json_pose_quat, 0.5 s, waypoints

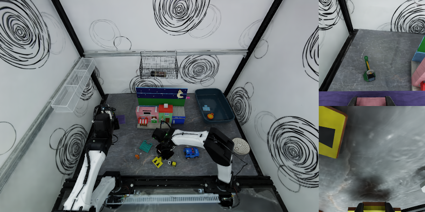R 150 40 35, -21 24 -95, -74 -68 -1, 23. L 305 337 264, 87 21 -44, 21 -98 -5, 28. Camera -128 55 890, 64 0 -77, -1 -100 0
{"right": {"position": [0.150, 0.040, 0.035], "rotation": [0.071, -0.904, 0.395, 0.146], "gripper": 0.023}, "left": {"position": [0.305, 0.337, 0.264], "rotation": [0.077, -0.846, -0.077, -0.522], "gripper": 0.028}}

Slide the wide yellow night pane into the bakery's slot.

{"right": {"position": [0.213, 0.055, 0.181], "rotation": [0.195, -0.959, 0.171, -0.111], "gripper": 0.000}, "left": {"position": [0.306, 0.337, 0.264], "rotation": [0.078, -0.846, -0.080, -0.522], "gripper": 0.000}}
